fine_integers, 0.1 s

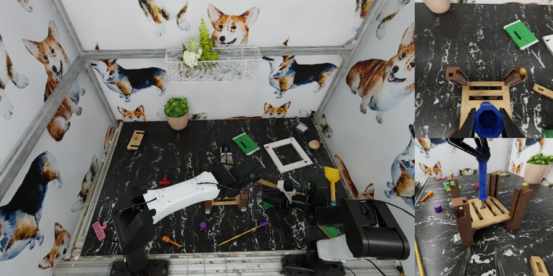R 232 -171 98, 34 92 -17, 94 -35 0, 30. L 290 -8 186, 71 0 -71, 2 -100 1, 28. Camera -130 61 891, 64 -1 -76, -3 -100 -1
23243,-17089,9831,-16146,-11195,-13550,2978,29039,-845,18551,28995,323,11986,2787

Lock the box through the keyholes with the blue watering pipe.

23242,-17089,9831,-16146,-11196,-13550,3018,29120,-849,18255,29033,308,11961,0
